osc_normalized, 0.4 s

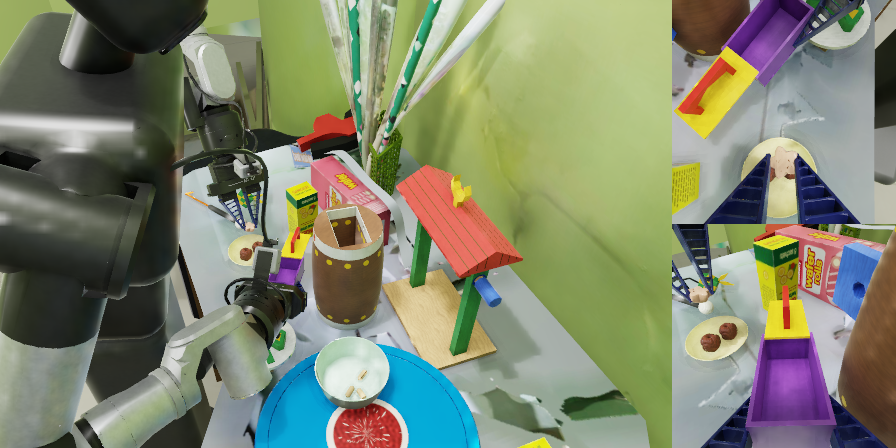R 200 90 80, 31 86 -40, 94 -35 -1, 52. L 148 230 112, 18 -57 -80, -93 -36 4, 21. Camera 169 -611 851, 14 73 -67, 98 -19 0

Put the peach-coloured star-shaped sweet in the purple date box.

[0.000, 0.000, 0.000, 0.000, 0.000, 0.000, 0.79, 0.024, -0.076, -0.003, -0.051, -0.008, -0.095, 0.80]
